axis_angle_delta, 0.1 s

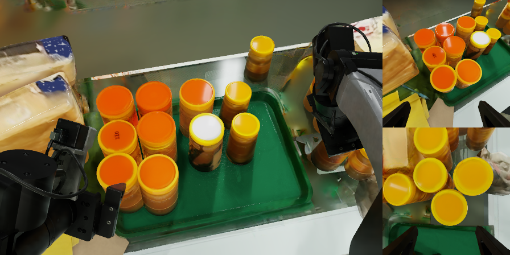R 307 -371 141, 12 -43 -89, -99 0 -13, 80. L 235 84 242, 66 -35 -66, -47 -88 0, 92. Camera 1 -24 728, 52 -10 -85, -18 -98 0

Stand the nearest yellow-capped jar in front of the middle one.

right position: -0.2 -0.4 -0.4; rotation: -0.93 0.36 0.05 1.6; gripper: 8.0
left position: 0.0 0.0 0.0; rotation: 0.20 -0.09 0.98 0.1; gripper: 9.2
